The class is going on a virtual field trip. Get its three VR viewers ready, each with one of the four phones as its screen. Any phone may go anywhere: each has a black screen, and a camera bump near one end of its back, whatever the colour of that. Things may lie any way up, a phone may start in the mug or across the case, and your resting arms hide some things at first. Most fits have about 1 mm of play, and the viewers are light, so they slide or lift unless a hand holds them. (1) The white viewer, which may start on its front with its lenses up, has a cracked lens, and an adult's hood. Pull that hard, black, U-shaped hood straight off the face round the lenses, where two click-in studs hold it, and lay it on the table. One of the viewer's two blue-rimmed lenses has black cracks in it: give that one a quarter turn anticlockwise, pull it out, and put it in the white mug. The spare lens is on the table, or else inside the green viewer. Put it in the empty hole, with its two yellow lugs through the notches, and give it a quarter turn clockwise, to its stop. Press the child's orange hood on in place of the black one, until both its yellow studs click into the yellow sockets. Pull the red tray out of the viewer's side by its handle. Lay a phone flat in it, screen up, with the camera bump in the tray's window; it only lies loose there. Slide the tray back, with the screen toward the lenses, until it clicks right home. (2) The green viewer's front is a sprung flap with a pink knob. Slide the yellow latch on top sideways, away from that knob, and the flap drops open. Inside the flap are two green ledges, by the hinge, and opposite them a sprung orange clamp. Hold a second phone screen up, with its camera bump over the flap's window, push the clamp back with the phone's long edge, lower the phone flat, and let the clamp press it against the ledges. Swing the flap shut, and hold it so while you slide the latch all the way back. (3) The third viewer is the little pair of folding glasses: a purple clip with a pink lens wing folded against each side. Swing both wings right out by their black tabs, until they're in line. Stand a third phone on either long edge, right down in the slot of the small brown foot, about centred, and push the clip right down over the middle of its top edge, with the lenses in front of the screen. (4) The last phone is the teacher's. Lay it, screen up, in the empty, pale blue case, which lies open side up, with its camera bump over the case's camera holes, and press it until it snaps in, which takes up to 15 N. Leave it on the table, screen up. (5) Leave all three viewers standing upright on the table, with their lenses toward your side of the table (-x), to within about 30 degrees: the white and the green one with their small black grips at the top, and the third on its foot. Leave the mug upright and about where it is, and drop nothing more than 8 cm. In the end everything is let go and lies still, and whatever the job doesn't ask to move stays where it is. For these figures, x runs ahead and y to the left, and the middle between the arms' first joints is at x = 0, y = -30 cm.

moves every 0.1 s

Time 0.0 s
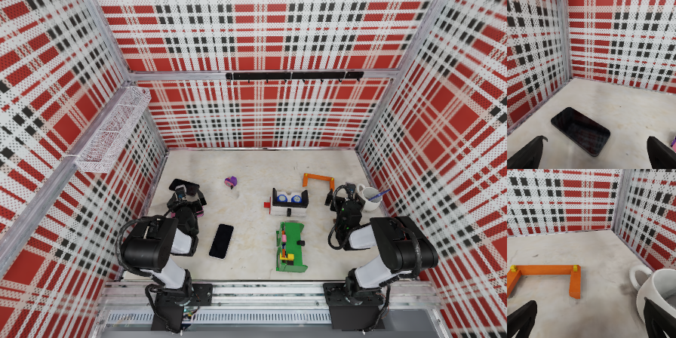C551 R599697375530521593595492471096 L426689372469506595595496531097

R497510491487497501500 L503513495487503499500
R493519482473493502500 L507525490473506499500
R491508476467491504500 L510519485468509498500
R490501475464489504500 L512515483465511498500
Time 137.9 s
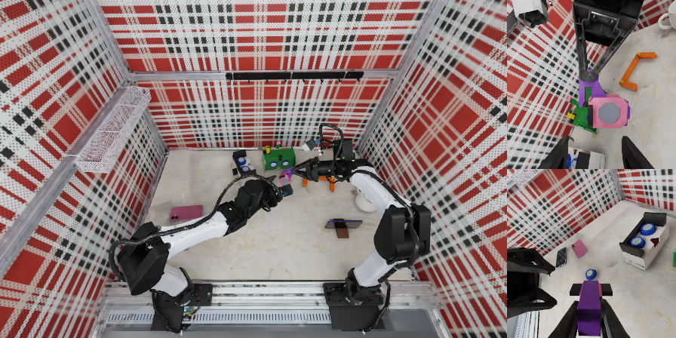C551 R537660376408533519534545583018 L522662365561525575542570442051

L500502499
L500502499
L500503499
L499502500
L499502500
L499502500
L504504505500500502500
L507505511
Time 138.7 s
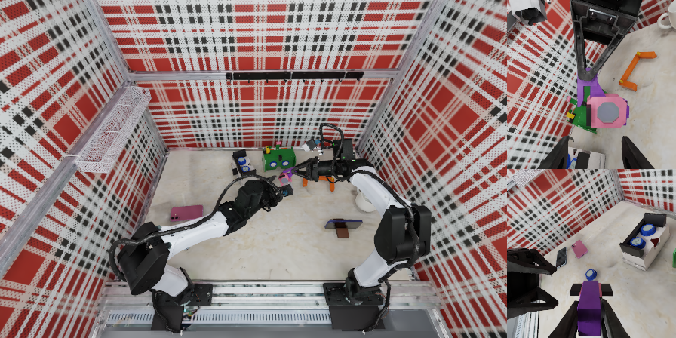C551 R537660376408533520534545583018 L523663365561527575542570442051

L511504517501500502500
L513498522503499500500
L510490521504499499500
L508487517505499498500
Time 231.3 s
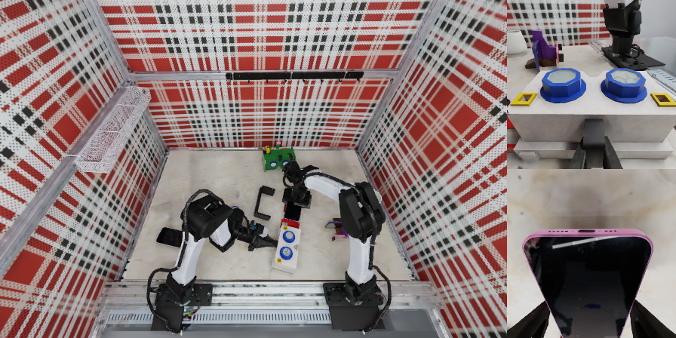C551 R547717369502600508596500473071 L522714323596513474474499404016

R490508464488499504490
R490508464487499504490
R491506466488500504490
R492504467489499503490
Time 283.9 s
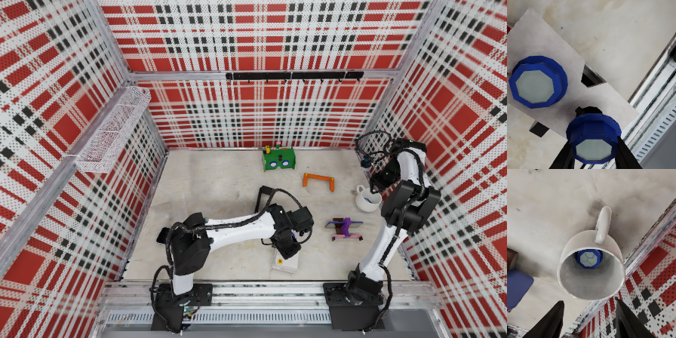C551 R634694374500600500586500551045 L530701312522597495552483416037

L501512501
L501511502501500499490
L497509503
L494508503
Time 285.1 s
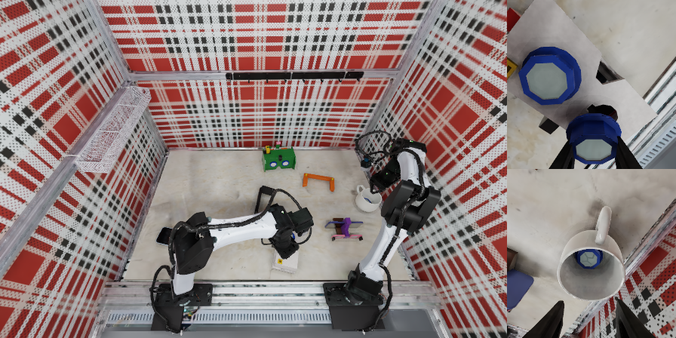C551 R634694374500600500586500551045 L528703313514599498553491416038

L498517497502500518490
L499516497502499515490
L502516498501499511490
L505516497501500510490
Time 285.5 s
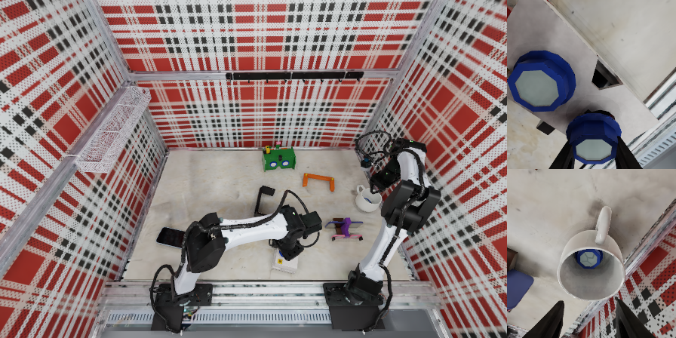C551 R634694374500600500586500551045 L529704313505600499553497415038

L504516497501500508490
L502516498501500507490
L498516498500499506490
L498516498500499506490
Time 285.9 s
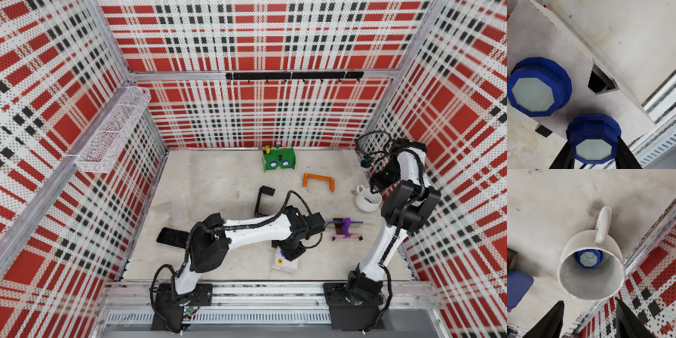C551 R634694374500600500586500551045 L530704312504600500553498415038

L498516498500499506490
L498516498500499506490
L498516498499500506490
L498515498499500505490
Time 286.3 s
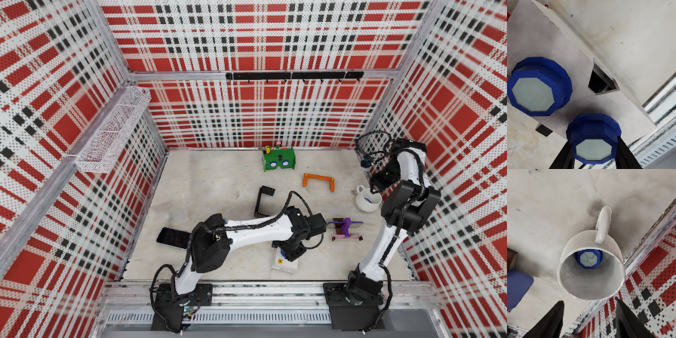C551 R634694374500600500586500551045 L530704312502600501553500415038

L498515498499500504490
L498515498499500504490
L498515498499500504490
L498507499498500502490
L499499500498500500490
L504495500498501496490
L509490499498501491490
L511489497496502485490
L512488495494502479490
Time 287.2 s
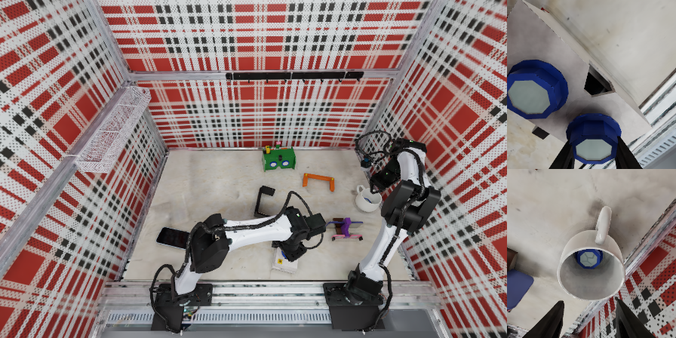C551 R634694374500600500586500551045 L531704312507600500553496416038

L503489496494502481490
L498490497495501485490
L500490498497501489490
L503489499499502491490
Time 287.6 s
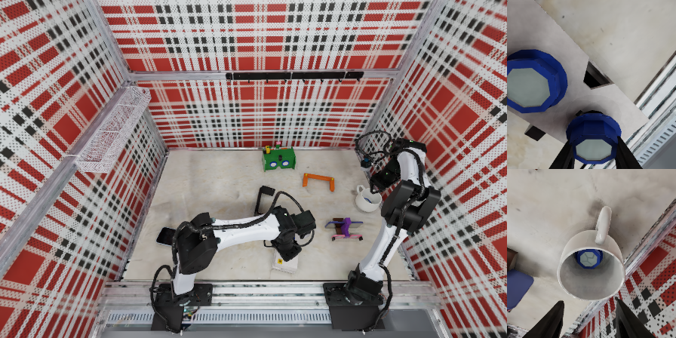C551 R634694374500600500586500551045 L530704311516599495554487417038

L505493500499502493490
L505496500500502494490
L504497501500502494490
L503499500500502494490
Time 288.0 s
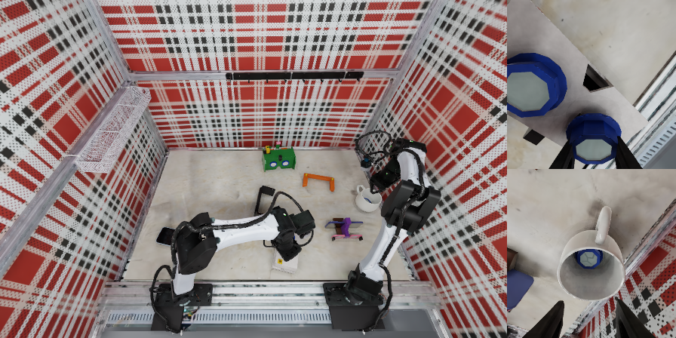C551 R634694374500600500586500551045 L530704311518598495554486417038

L502499499500502495490
L502499499499502495490
L498499500499503496490
L495500500499503496490
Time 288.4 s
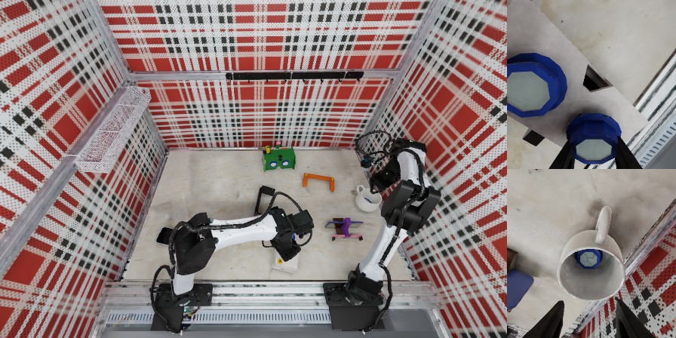C551 R634694374500600500586500551045 L530705311520598495553485417038

L491501501499502497490
L490499501
L490499501
L490499501
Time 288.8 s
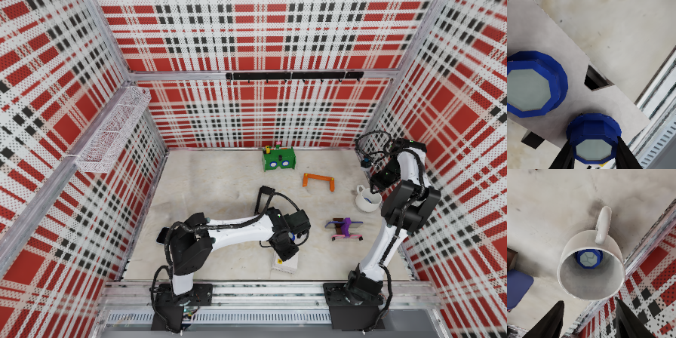C551 R634694374500600500586500551045 L529705311523597494552482416038

L486502500502501510490
L482506500504500519490
L487506499504500521490
L493507500505500521490
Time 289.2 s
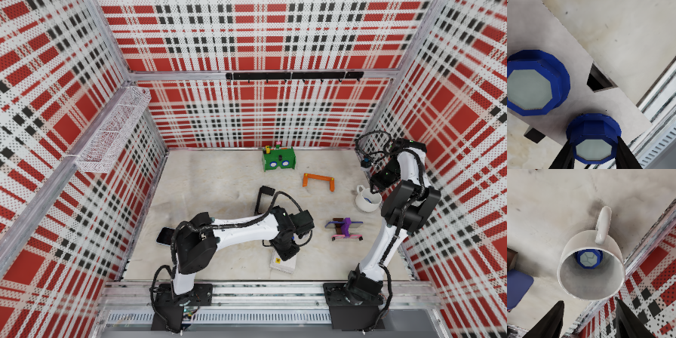C551 R634694374500600500586500551045 L528705312513599496553490416038

L496508499504499517490
L499509499503499513490
L503506499502499508490
L507507499501500506490
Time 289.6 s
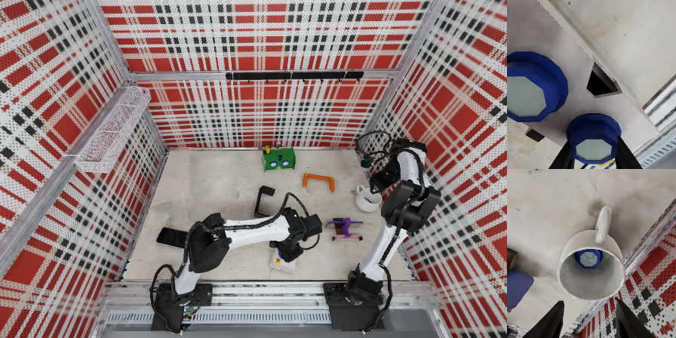C551 R634694374500600500586500551045 L528706312502600499553498415038

L506507499501500504490
L505506499
L505506499
L505506499
L505506499
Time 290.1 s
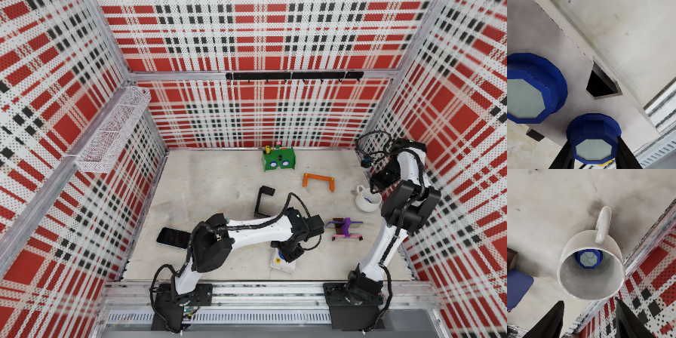C551 R634694374500600500586500551045 L529706312499600499553500415038

L506506499
L505506499
L505506499
L505506499
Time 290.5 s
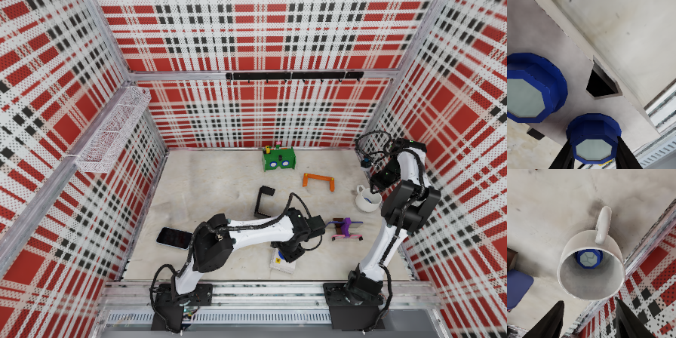C551 R634694374500600500586500551045 L529706312498600500553501415038

L505506499
L504506499
L496513498498507503490
L488520498497515507490
L491518498497527506490
L493516497498536505490
L493516497498540504490
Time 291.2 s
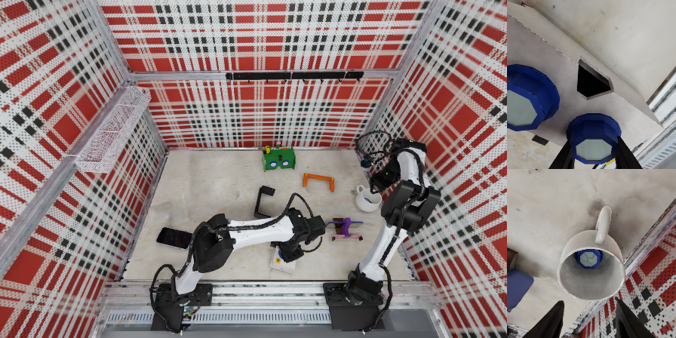C551 R634694374500600500586500551045 L529706312498600500535501406038

L494516498497541504490
L494517498497542504490
L494517498497543504490
L494517498498543504490
